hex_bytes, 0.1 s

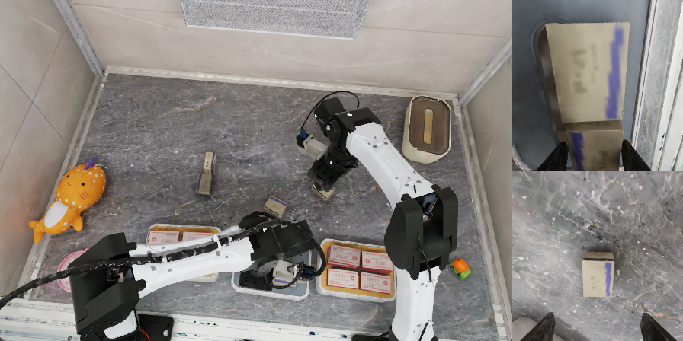R 203 831 401, 0 100 -1, 72 0 70, 73. L 22 829 163, 1 100 1, -14 1 -99, 46. Camera 917, 2 89 45, 100 -2 0

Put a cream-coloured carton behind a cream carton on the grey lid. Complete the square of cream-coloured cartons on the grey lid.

8008008008008008003967FC8037E0800800800763
